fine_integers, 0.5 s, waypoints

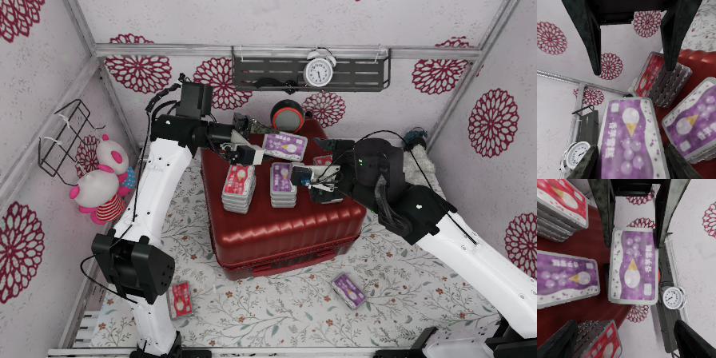R 334 -32 390, 79 52 -33, 48 -17 86, 87. L 379 61 397, 10 -95 -28, -45 21 -87, 59. Camera -121 77 879, 64 -2 -77, -1 -100 1
33437,-3248,39046,15089,17760,15801,8726,37912,6117,39736,6405,-22801,17484,5914

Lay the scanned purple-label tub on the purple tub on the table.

33524,-3251,39647,15015,17646,15903,8614,37138,5797,40106,6171,-22392,17331,4852
